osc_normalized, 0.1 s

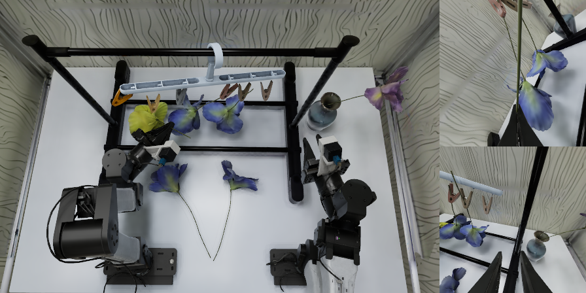R 275 -214 241, 96 23 -14, 24 -97 5, 30. L 350 147 161, 78 -62 -2, -41 -49 -77, 1. Camera 1 -5 974, 33 2 -94, 1 -100 -2

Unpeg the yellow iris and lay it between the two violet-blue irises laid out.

[0.000, 0.000, 0.000, 0.000, 0.000, 0.000, 0.35, -0.039, -0.036, -0.045, 0.157, -0.002, -0.018, 1.00]
